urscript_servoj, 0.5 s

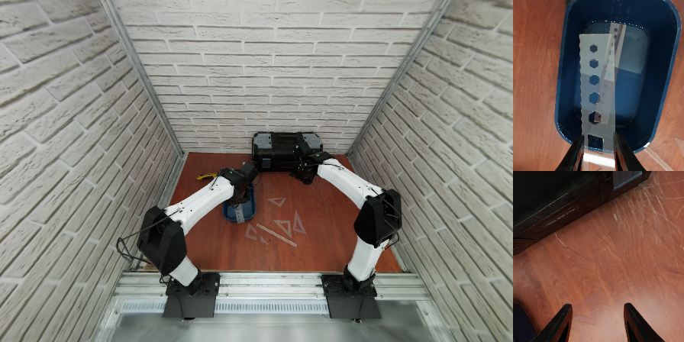R joints 24 111 97 -54 12 48, 435 -151 156, 42 -3 -91, -42 -89 -16, 47. L joints -34 96 80 -64 -16 -47, 309 153 147, 28 13 -95, 26 -96 -6, 30. Camera -48 65 799, 63 0 -78, 0 -100 1
servoj([0.4158, 1.9288, 1.7015, -0.9403, 0.2059, 0.8455]) # right
rq_move(120) # right
servoj([-0.5903, 1.6753, 1.3883, -1.1088, -0.2788, -0.8220]) # left
rq_move(169) # left

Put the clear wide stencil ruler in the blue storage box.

rq_move(119) # right
servoj([-0.4797, 1.7667, 1.4910, -0.9973, -0.2013, -0.5488]) # left
rq_move(186) # left
